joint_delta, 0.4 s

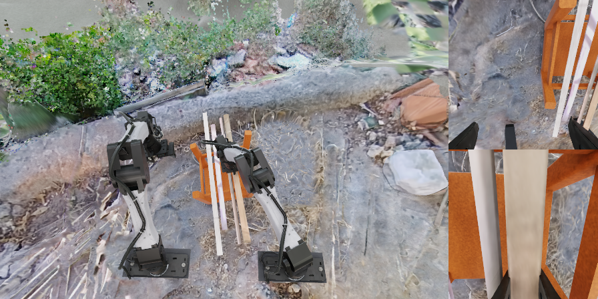R joints 28 163 116 -38 14 17, 468 -28 156, 20 -17 -97, 16 -97 20, 25. L joints 11 131 97 -57 12 3, 427 279 329, 3 -20 -98, 14 -97 20, 91. Camera -126 -22 1330, 51 4 -86, 3 -100 -2

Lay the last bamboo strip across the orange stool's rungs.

R494507516506506498475 L500500500500500500501
